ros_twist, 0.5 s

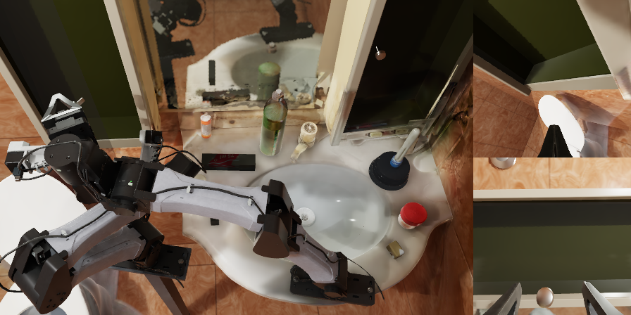R 134 345 421, 80 59 -8, 9 2 100, 64. L 184 305 166, 60 74 -32, 42 -62 -66, 0. Camera -271 -38 1051, 49 8 -87, 15 -99 0

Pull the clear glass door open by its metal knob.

right_twist: {linear: {x: -0.042, y: -0.052, z: 0.007}, angular: {x: 0.02, y: 0.01, z: -0.04}}
right_gripper: {position: 0.065}
left_twist: {linear: {x: 0.000, y: 0.000, z: -0.001}, angular: {x: 0.00, y: -0.01, z: 0.00}}
left_gripper: {position: 0.000}
